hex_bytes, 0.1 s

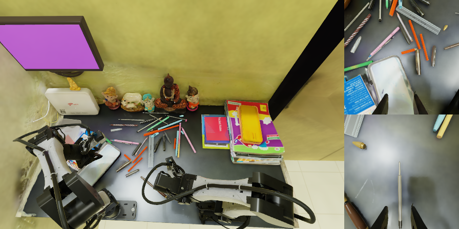R -7 869 202, -15 91 39, 94 0 35, 27. L -324 756 292, 44 85 28, 56 -1 -83, 31. Camera 906, -2 84 53, 100 2 0

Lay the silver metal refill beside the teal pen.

7EF7FC82B800800800B258028007FC800800800A85
